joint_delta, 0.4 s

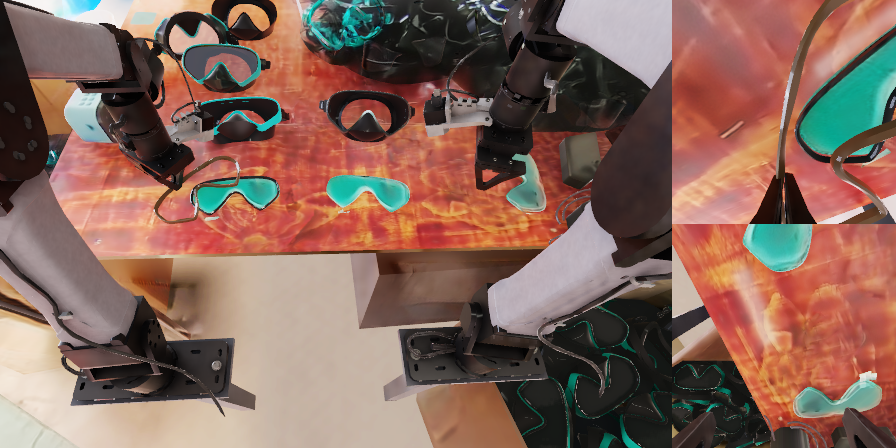R joints -9 90 74 -74 1 -82, 270 -273 137, -1 0 -100, 96 -29 -1, 91. L joints 3 105 69 -55 1 39, 314 251 40, -3 0 -100, -59 -81 2, 4. Camera -85 -3 555, 51 -6 -86, -6 -100 3

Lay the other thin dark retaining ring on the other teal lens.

R439493500498500414501 L366497522484499510496
